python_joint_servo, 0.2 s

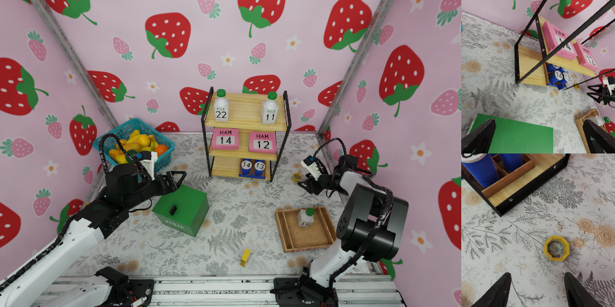R joints -27 103 64 -30 -40 -60, 386 -378 72, 53 45 -72, 65 -76 0, 55. L joints -22 60 44 -11 12 -33, 312 134 227, 72 -54 -44, -23 -79 57, 91. Camera -52 -59 791, 63 0 -77, -1 -100 0
right.servo_j([-0.467, 1.804, 1.109, -0.524, -0.693, -1.040])
right.gripper.move(0.055)
left.servo_j([-0.389, 1.055, 0.770, -0.187, 0.216, -0.574])
left.gripper.move(0.091)

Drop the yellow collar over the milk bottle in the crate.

right.servo_j([-0.474, 1.855, 1.154, -0.497, -0.665, -1.025])
right.gripper.move(0.056)
